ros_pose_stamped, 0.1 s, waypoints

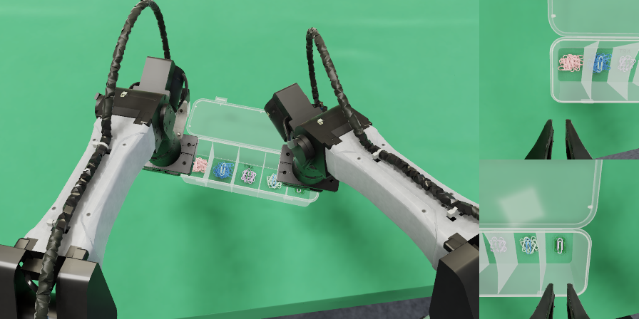R 319 -117 95, 15 -7 -99, -32 -95 2, 15. L 368 114 118, 14 -6 -99, -31 -95 1, 15. Camera 63 33 797, 40 -5 -91, -12 -99 0
right_pose: {position: {x: 0.3195, y: -0.1171, z: 0.0950}, orientation: {x: 0.984, y: -0.160, z: 0.080, w: 0.023}}
right_gripper: {position: 0.0151}
left_pose: {position: {x: 0.3676, y: 0.1144, z: 0.1179}, orientation: {x: 0.985, y: -0.158, z: 0.073, w: 0.018}}
left_gripper: {position: 0.0152}

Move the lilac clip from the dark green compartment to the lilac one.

right_pose: {position: {x: 0.3180, y: -0.1162, z: 0.0948}, orientation: {x: 0.983, y: -0.162, z: 0.081, w: 0.017}}
right_gripper: {position: 0.0147}
left_pose: {position: {x: 0.3771, y: 0.1052, z: 0.1130}, orientation: {x: 0.984, y: -0.164, z: 0.074, w: 0.014}}
left_gripper: {position: 0.0147}
